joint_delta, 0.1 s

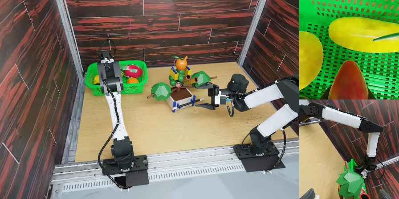R joints 24 75 19 57 -67 -59, 193 -52 205, -1 100 0, 50 1 87, 80. L joints 7 135 109 -33 0 0, 574 380 48, 51 6 -86, 13 -99 0, 43. Camera -462 256 835, 72 -9 -68, -12 -99 0

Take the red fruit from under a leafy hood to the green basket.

R500500500500500500501 L498503493517500500490
